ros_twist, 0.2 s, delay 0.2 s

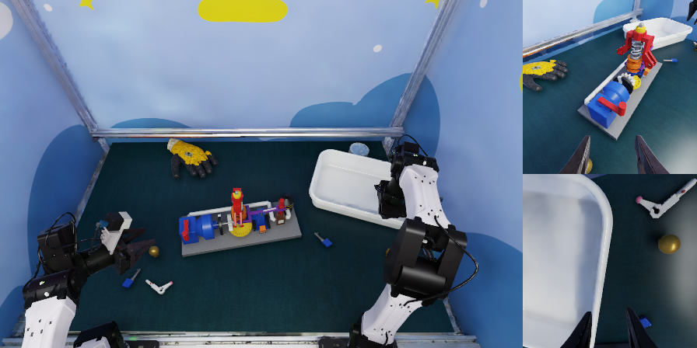R 344 -425 139, 14 -8 -99, -97 18 -16, 30. L 233 234 198, 65 -66 -38, -71 -70 -1, 42. Camera -125 -58 883, 64 -1 -77, -1 -100 0

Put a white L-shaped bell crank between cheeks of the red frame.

right_twist: {linear: {x: -0.068, y: -0.076, z: -0.034}, angular: {x: 0.04, y: 0.09, z: -0.69}}
right_gripper: {position: 0.030}
left_twist: {linear: {x: 0.000, y: 0.000, z: 0.000}, angular: {x: 0.00, y: 0.00, z: 0.00}}
left_gripper: {position: 0.042}
